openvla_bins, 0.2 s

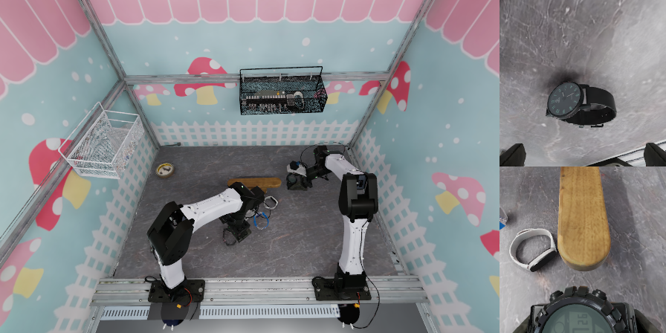R 197 73 976, -77 39 50, 1 -78 63, 70. L -72 258 826, -22 67 71, 66 64 -40, 92. Camera 888, 0 -62 -78

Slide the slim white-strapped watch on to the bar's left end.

128 128 128 128 128 128 163 126 135 136 128 129 128 254
